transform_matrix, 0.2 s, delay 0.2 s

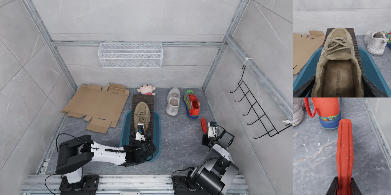R 262 -443 65, 73 -5 -68, -10 -99 -3, 19. L 256 -27 148, 98 -2 -22, -2 -100 0, 71. Camera -129 -52 899, 65 -1 -76, 0 -100 1
right matrix: 0.672 -0.100 0.734 0.262 -0.092 -0.994 -0.051 -0.443 0.735 -0.033 -0.677 0.065; gripper: 0.019
left matrix: 0.216 -0.023 0.976 0.256 -0.008 -1.000 -0.022 -0.027 0.976 -0.003 -0.216 0.148; gripper: 0.071

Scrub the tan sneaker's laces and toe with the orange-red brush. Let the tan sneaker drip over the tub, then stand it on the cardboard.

right matrix: 0.716 0.121 0.687 0.262 0.026 -0.989 0.147 -0.377 0.697 -0.087 -0.711 0.103; gripper: 0.000
left matrix: 0.215 -0.022 0.976 0.256 -0.009 -1.000 -0.020 -0.027 0.977 -0.004 -0.215 0.148; gripper: 0.030
